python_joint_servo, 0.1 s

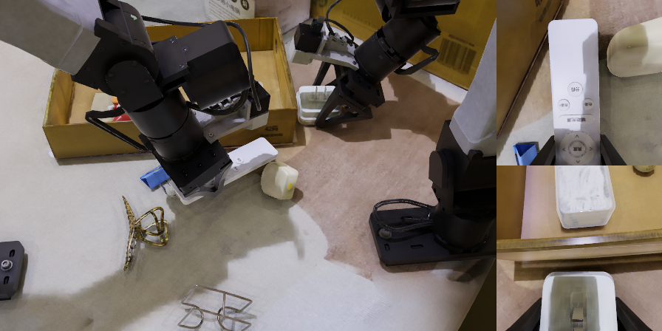R joints 3 93 38 -28 -38 -80, 238 -188 14, 5 62 -78, 100 -9 -1, 64. L joints -77 95 54 -31 -5 -14, 97 -12 37, 16 -25 -95, -88 -47 -2, 39. Camera -328 -29 566, 64 -6 -77, -9 -100 -1
right.servo_j([0.048, 1.626, 0.659, -0.494, -0.658, -1.398])
right.gripper.move(0.064)
left.servo_j([-1.335, 1.655, 0.936, -0.550, -0.081, -0.248])
left.gripper.move(0.039)

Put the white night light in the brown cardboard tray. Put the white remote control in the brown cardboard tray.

right.servo_j([0.049, 1.575, 0.699, -0.662, -0.639, -1.397])
right.gripper.move(0.058)
left.servo_j([-1.340, 1.543, 1.020, -0.769, -0.063, -0.229])
left.gripper.move(0.033)
